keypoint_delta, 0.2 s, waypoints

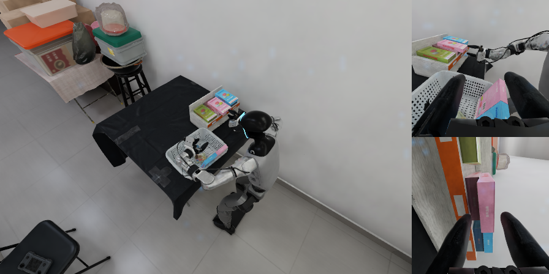R 170 1030 1043, -69 4 72, 0 -100 5, 39. L -21 910 693, 62 10 78, 78 -21 -59, 57. Camera 1172, 0 78 62, 100 0 0

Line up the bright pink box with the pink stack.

R499493500477513476527496527 L504514469496561491496520498
